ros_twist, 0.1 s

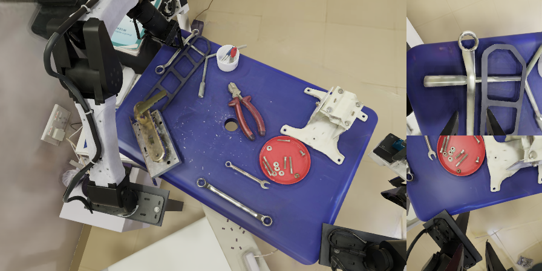R 131 -246 184, 15 22 -96, 83 -55 1, 23. L 493 284 35, 11 -36 -93, -43 -86 28, 30. Camera 33 35 664, 27 16 -95, 20 -97 -10

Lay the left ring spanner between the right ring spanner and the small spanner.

right_twist: {linear: {x: 0.000, y: 0.000, z: 0.000}, angular: {x: 0.00, y: 0.00, z: 0.00}}
right_gripper: {position: 0.024}
left_twist: {linear: {x: -0.001, y: -0.007, z: -0.030}, angular: {x: 0.06, y: 0.02, z: 0.00}}
left_gripper: {position: 0.025}
